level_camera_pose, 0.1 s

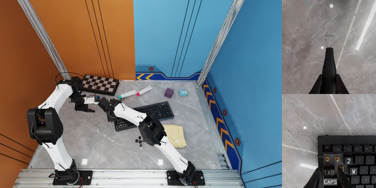R -169 844 480, -7 94 34, 97 -2 25, 32. L -352 760 494, 12 99 3, 23 0 -97, 23. Camera 885, 0 77 64, 100 0 0
R458711370493594534597498525032 L412690374512599503523500403023

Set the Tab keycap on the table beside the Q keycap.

R458710370494594534597498525027 L412690374512599503523500403000
